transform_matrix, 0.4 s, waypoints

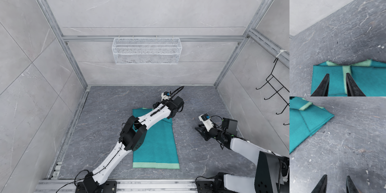R 312 -279 65, 64 45 -63, 57 -82 -1, 30. L 467 -18 79, 69 39 -62, 1 -85 -52, 30. Camera -47 64 799, 64 0 -77, 0 -100 0
right matrix: 0.520 0.568 0.638 0.312 0.352 -0.823 0.446 -0.279 0.778 -0.007 -0.628 0.065; gripper: 0.030
left matrix: 0.727 0.014 0.686 0.467 -0.348 -0.854 0.386 -0.018 0.591 -0.520 -0.617 0.079; gripper: 0.030

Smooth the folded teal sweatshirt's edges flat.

right matrix: 0.521 0.568 0.638 0.312 0.352 -0.823 0.446 -0.279 0.778 -0.008 -0.628 0.065
left matrix: 0.722 -0.017 0.692 0.443 -0.337 -0.882 0.330 0.010 0.604 -0.472 -0.642 0.120
